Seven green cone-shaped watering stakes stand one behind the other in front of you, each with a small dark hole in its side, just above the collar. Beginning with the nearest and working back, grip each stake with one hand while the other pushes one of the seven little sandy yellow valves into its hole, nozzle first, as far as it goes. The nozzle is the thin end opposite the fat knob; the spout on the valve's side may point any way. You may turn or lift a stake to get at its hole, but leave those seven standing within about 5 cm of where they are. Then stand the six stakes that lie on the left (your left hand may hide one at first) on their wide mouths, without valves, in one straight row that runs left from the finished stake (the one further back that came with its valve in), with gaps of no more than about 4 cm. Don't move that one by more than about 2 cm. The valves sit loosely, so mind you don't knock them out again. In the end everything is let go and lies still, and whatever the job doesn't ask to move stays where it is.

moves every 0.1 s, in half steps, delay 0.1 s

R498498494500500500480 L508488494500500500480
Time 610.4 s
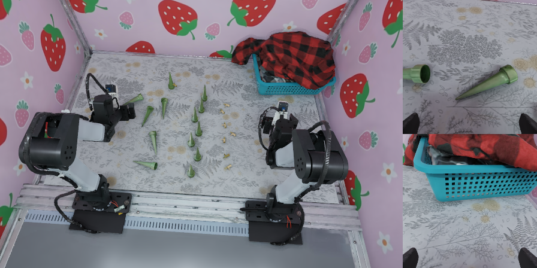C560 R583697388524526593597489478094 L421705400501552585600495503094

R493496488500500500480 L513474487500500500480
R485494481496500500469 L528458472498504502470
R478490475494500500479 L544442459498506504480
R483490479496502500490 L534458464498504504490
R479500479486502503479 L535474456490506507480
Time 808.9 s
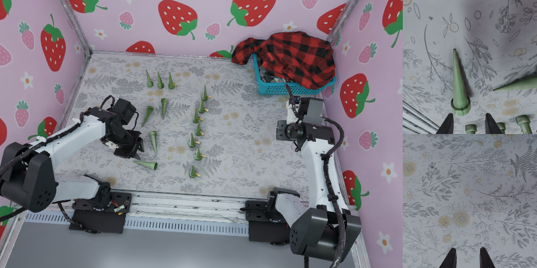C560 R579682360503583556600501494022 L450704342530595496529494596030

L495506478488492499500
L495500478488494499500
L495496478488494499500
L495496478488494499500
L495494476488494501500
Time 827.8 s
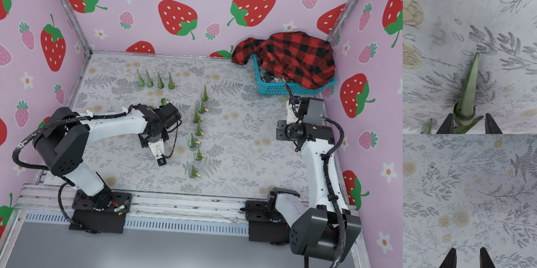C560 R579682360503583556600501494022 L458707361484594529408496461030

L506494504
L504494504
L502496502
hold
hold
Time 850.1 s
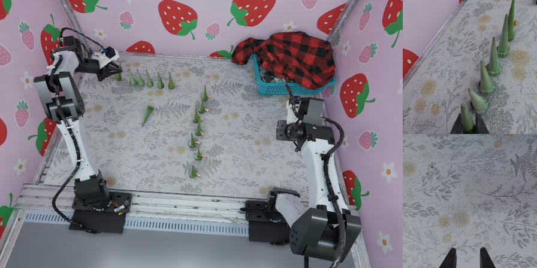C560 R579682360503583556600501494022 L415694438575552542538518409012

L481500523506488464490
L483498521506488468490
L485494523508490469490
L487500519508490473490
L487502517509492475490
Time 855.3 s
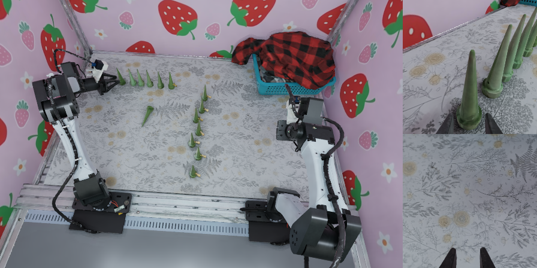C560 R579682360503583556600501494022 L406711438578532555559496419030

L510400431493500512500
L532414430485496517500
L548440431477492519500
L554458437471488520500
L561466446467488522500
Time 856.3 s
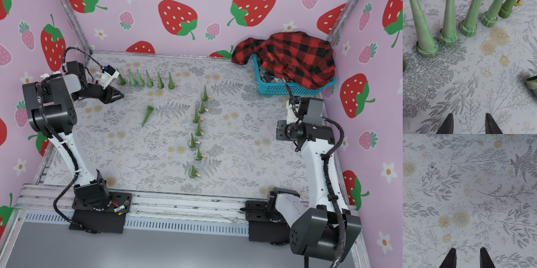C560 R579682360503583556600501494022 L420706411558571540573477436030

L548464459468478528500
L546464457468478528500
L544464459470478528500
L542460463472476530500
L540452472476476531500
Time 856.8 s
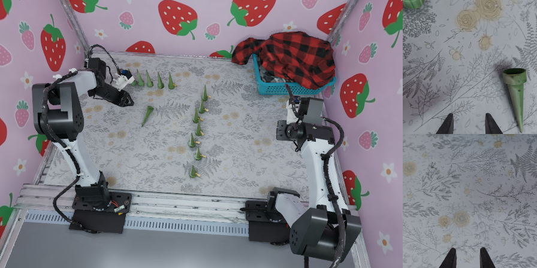C560 R579682360503583556600501494022 L430708401539590521583475451030

L539444478480476533500
L537444478482478533500
L537452474480478533500
L534464470478478533500
L532478470476478533500
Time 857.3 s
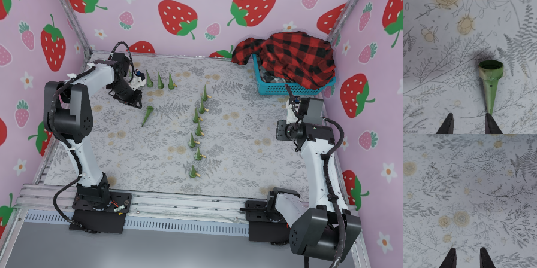C560 R579682360503583556600501494022 L439703396516598509592488462030

L521486475481482525500
L513490479487484521500
L509488483491486517500
L513486491495490514500
L518486497497492510500
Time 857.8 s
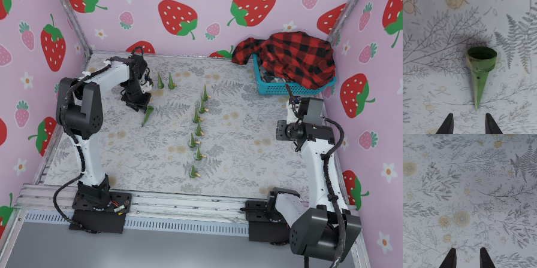C560 R579682360503583556600501494022 L442705392502600497596497471030

L518488499500496506500
L512488501
L510490503504498502500
L510492503
L512492501
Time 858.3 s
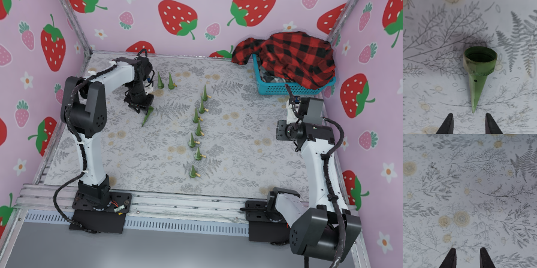C560 R579682360503583556600501494022 L443707391498600495596501474030

L512490501
L512486501
L512486501
L512486501
L510486501
L506486504
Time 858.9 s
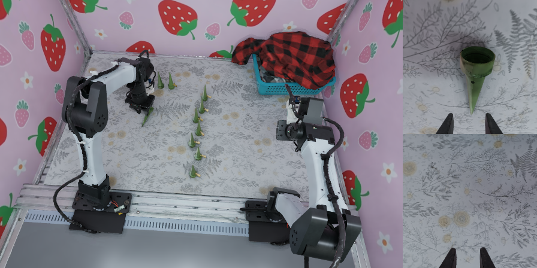C560 R579682360503583556600501494022 L444708391497600495596501473030

L502486504
L502486504
L502486504
L502486504
L502488506
L502488506
L502490504
L500492502
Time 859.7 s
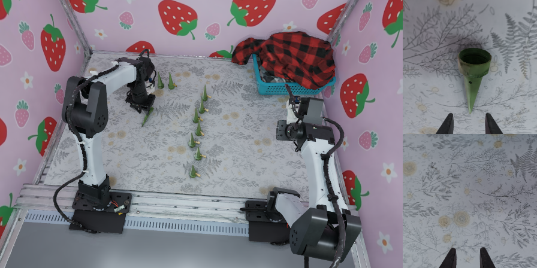C560 R579682360503583556600501494022 L445707391497600496596501473030

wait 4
L500508498
L500512498
L500524496
L500536492498502498500
L499550490500504498500
L499558488500506498500
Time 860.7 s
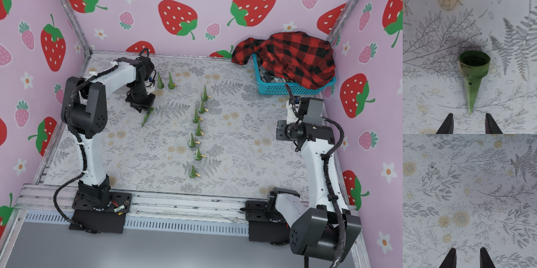C560 R579682360503583556600501494022 L445708391498600497596501473030

L502554494500506496500
L504548500502506496500
L504544502502506496500
L502544498
L500538494
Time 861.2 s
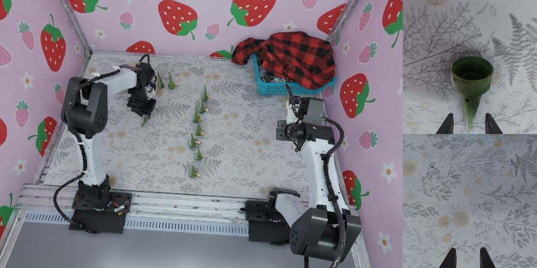C560 R579682360503583556600501494022 L445714391499600499596500472030

L498534494
L497532490494504500500
L497532488492504500500
L497532486492504500500
L495532486492502500500
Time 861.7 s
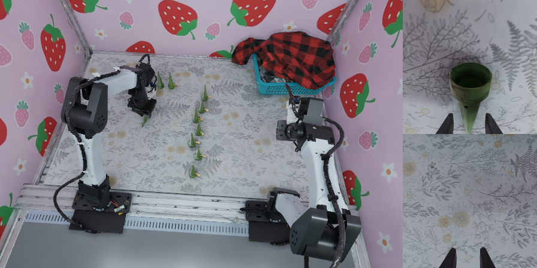C560 R579682360503583556600501494022 L446714392500600501596500471030

L497530488492502502470
L498526492494502502470
L500510496496502500488
L498502496496500500488
L498488496496500500488
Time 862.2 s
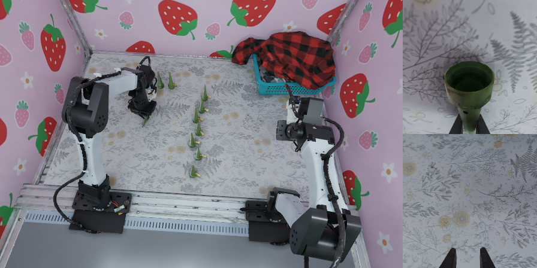C560 R579682360503583556600501494022 L445716391500600499595500470013

L500474496
L500474496
L502476500
L502480502
L502480504
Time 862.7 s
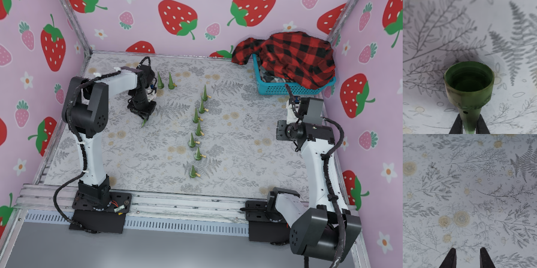C560 R579682360503583556600501494022 L445715389500600496595499470013

L502482506
L502482508
L500482508
L500488504
L500492500
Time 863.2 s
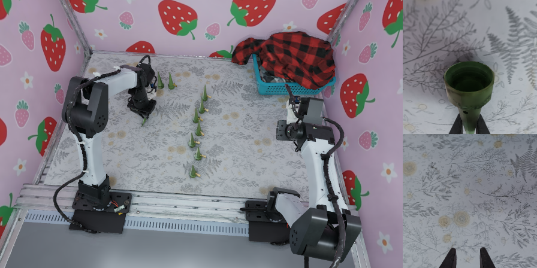C560 R579682360503583556600501494022 L446713390500600497595499470013

L500494500
L500494502
L500494502
L502494504
L502494504
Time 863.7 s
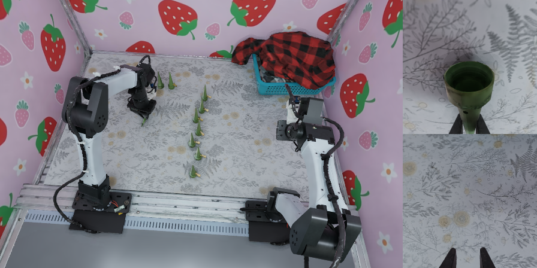C560 R579682360503583556600501494022 L445713390500600496595499470013

L500494502
L500496502
L500496500
hold
L500496500
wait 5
L498488494
L497476490
L492466472500490502490
L488464459500482502490
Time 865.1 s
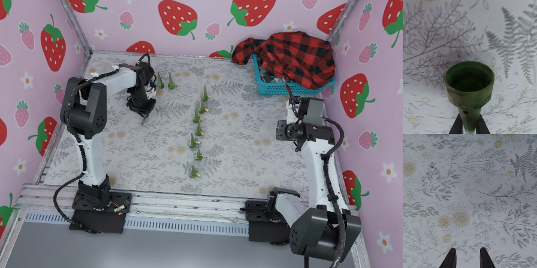C560 R579682360503583556600501494022 L445711390500600498595499470013

L480474441498468502490
L476490427494458502490
L473504423492450502490
L476510427494446502490
L478512433496444502490
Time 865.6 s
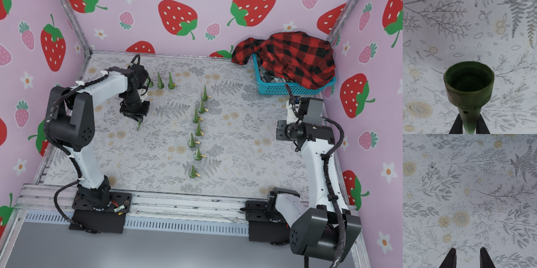C560 R579682360503583556600501494022 L442704377501600498600499493013

L480514439498444502490
L481516443498444502490
L483520445498444502490
L483522447498444502490
L483524447498444502490
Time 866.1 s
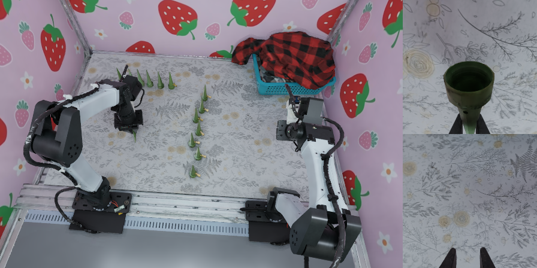C560 R579682360503583556600501494022 L438705364501600499597500525013

L485526449498444502490
L485526449498444502490
L485530453498446502490
L485534455496448502490
L490538465496458502490
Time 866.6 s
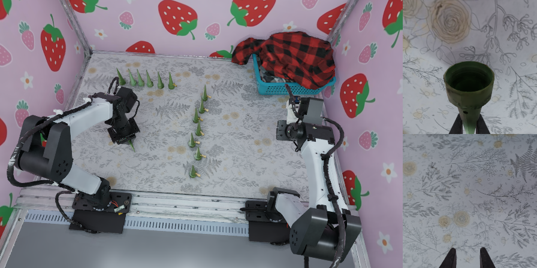C560 R579682360503583556600501494022 L436708354501600499584499555013

L492540472496470502490
L495538484498482502490
L498534492498490502490
L500526496498494502490
L500520496
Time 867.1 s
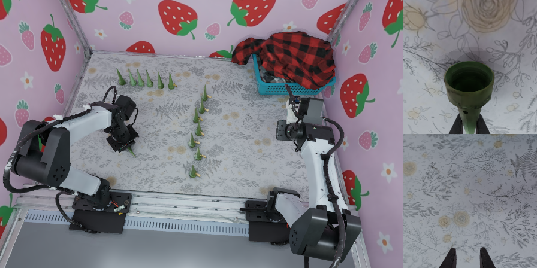C560 R579682360503583556600501494022 L435712352502600500576499565013

L498518492494498504490
L495518488494500504490
L495518488492500504490
L495518488492500504490
L496512492494500504490
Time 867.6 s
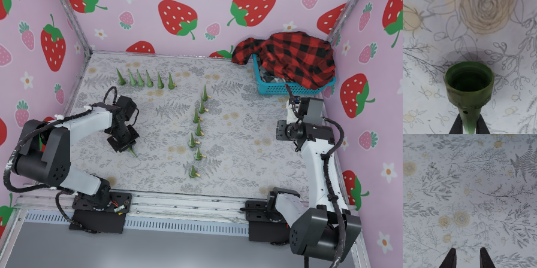C560 R579682360503583556600501494022 L435714352501600499576500565013

L496506496
L496504498500500502518
L498504500500500502518
L498490500500500502515
L500474500
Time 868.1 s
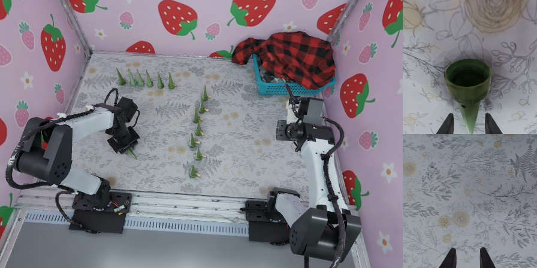C560 R579682360503583556600501494022 L435715351500600498576501565030

L500442502500506500500
L500412506500512500500
L503402510502528502500
L500412500498542504500
L495432486492554506500
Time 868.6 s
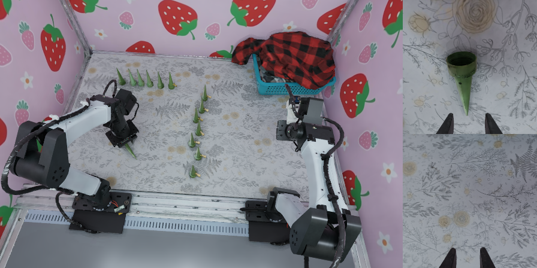C560 R579682360503583556600501494022 L436705353500600500579501561030

L493440484490558509500
L493442488490562507500
L494442494492564506500
L494444494492564506500
L494446494492564508500
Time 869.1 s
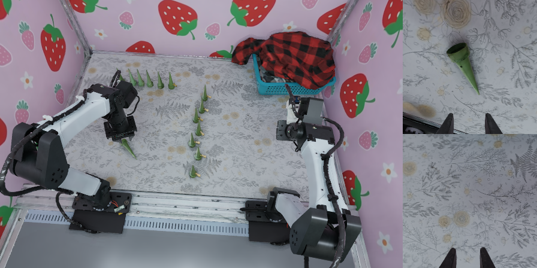C560 R579682360503583556600501494022 L435694352495600496596506528030

L496448492492564508500
L494448494490562509500
L494452494492556506500
L494456496492550506500
L494472494492548506500
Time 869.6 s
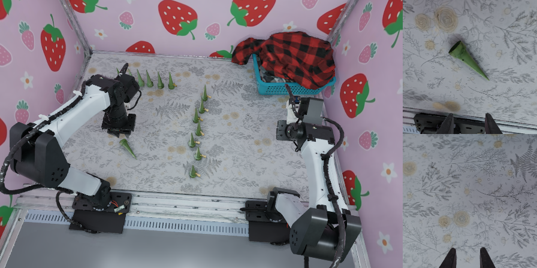C560 R579682360503583556600501494022 L435686352489599496599510495030

L496486496492548506500
L496498498494552506500
L496502500494556506500
L496506500494560506500
L496512500494562506500
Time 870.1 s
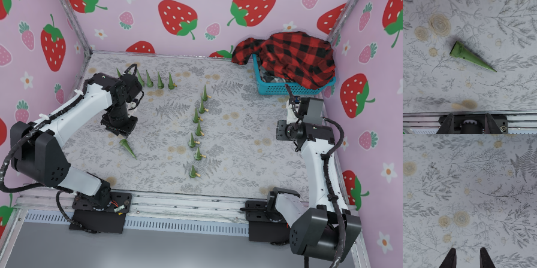C560 R579682360503583556600501494022 L434686351484599496593513466030

L496516500494562506500
L498516504494562506500
L498514506494564506500
L498512506496564506500
L498514506496564506500
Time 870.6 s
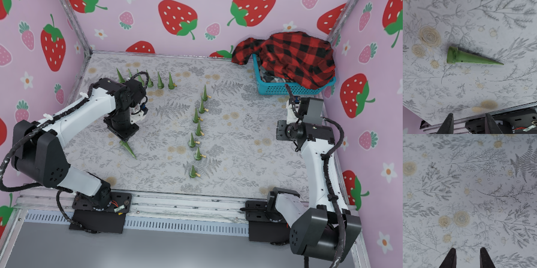C560 R579682360503583556600501494022 L434689351479598498574514434030

L498514506496562506500
L498510508496562504500
L500508508496562504500
L500508508496564504500
L500508506498564504500
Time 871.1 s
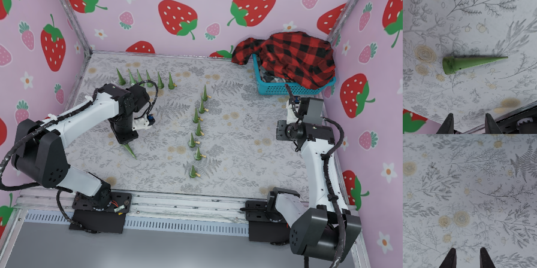C560 R579682360503583556600501494022 L433693351475597501546513412030

L500508506498564504500
L500506508498564502500
L503504510498564502500
L503504510498562502500
L503504510498564504500
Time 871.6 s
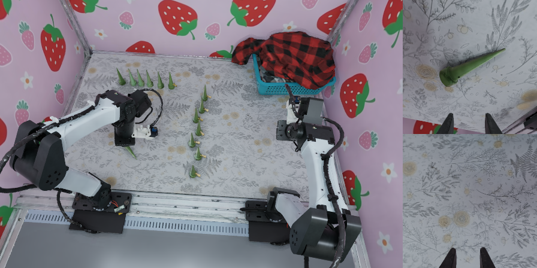C560 R579682360503583556600501494022 L432696351473596505514510402030

L503504510498564504500
L503504510498564502500
L504506508498564502500
L504506508498564502500
L507506510498564502500
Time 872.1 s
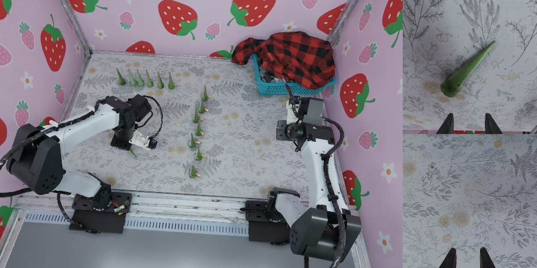C560 R579682360503583556600501494022 L432700351473596511475504403030

L507504510498564502500
L507504512498564502500
L507506510498564504500
L507508510498564504500
L507508510500554502500
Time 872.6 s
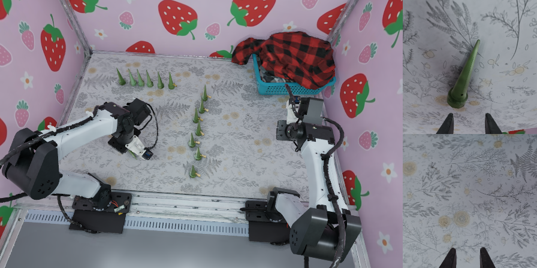C560 R579682360503583556600501494022 L432703352475595516442499418030

L507508510500546500500
L509506512502538500500
L507502510502526498500
L507498510504516498500
L506494508504510496500
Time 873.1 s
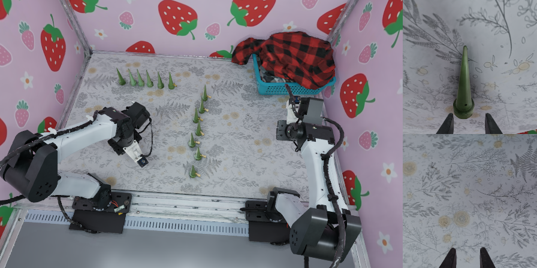C560 R579682360503583556600501494022 L432705352477595519428496431030

L504492506504506496500
L504492504504504496500
L504492504
L504494504
L502498502
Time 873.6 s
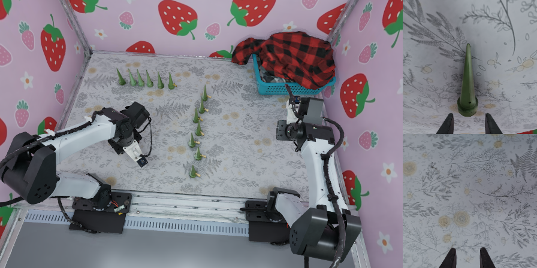C560 R579682360503583556600501494022 L433704353478595521426498433030

hold
hold
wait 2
L500506500
L500512500
L500524498
